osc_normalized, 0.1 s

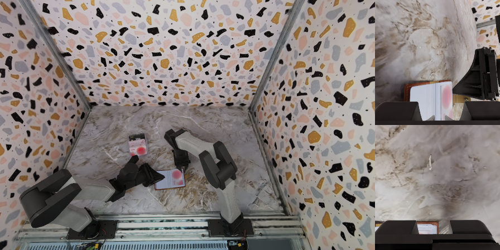R 260 -93 24, 0 -6 -100, 14 -99 6, 11. L 216 14 38, 55 -69 -47, 7 -53 85, 15. Camera -123 -90 870, 64 -3 -77, -2 -100 2

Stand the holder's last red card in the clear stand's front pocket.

[0.002, 0.039, -0.001, 0.000, 0.000, 0.000, 0.71, 0.000, 0.000, 0.000, 0.000, 0.000, 0.000, 0.56]
